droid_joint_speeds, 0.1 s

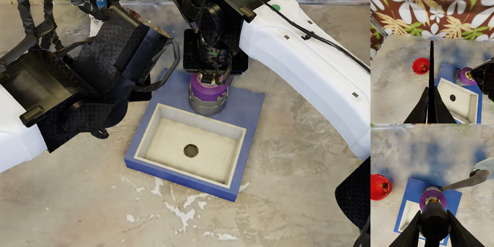R joints 36 120 120 -69 15 36, 412 -51 175, 41 -2 -91, -4 -100 1, 46. L joints -44 88 81 -45 -36 -37, 353 103 241, 76 7 -65, 8 -100 -1, 10. Camera 4 0 696, 48 0 -88, 0 -100 0

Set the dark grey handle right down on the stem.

[0.00, 0.01, 0.02, -0.01, 0.00, 0.00, 1.00, 0.00, 0.00, 0.00, 0.00, 0.00, 0.00, 1.00]
